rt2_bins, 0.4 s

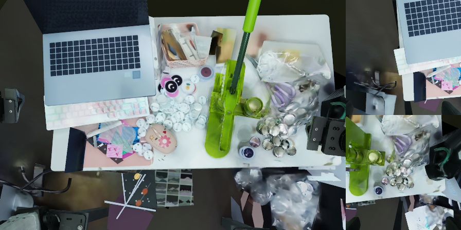R 272 -357 310, 43 0 -90, -2 -100 -1, 94. L 280 358 320, 47 1 -88, 0 -100 -1, 94. Camera 109 -32 954, 25 2 -97, 8 -100 0

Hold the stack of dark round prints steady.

0 126 128 118 136 131 127 163 119 99 120 128 123 124 164
